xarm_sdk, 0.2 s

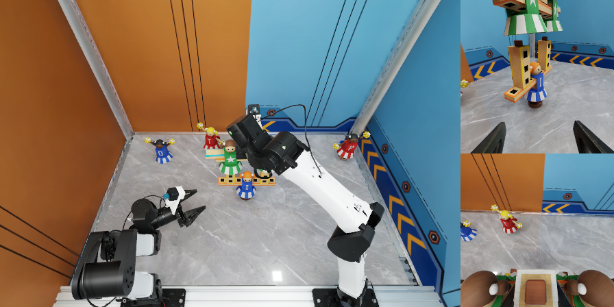R 378 -1 347, 81 3 -58, 4 -100 0, 31. L 278 173 157, 49 -87 -2, -87 -49 0, 70. Camera -122 63 883, 64 0 -77, 0 -100 0
right.set_servo_cartesian([378.3, -0.8, 346.7, 179.6, -54.4, 2.6])
right.set_gripper_position(283)
left.set_servo_cartesian([278.5, 173.1, 156.7, 172.6, -88.6, -53.4])
left.set_gripper_position(641)

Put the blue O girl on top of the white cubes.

right.set_servo_cartesian([385.5, -8.5, 362.8, 180.0, -59.5, -1.4])
right.set_gripper_position(0)
left.set_servo_cartesian([278.5, 173.1, 156.7, 169.4, -88.6, -50.2])
left.set_gripper_position(650)
